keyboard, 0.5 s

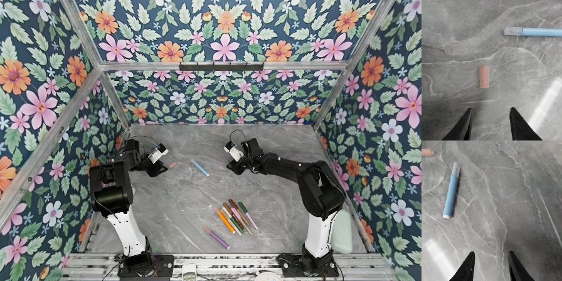R 95 832 533, -51 75 41, 68 7 73, 42. L -244 847 530, 54 75 37, 64 -9 -76, 41. Camera 903, -1 77 64, 100 1 0

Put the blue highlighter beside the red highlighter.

R> a48 r1 s2 e1 x1 L> a12 r3 s10 e1
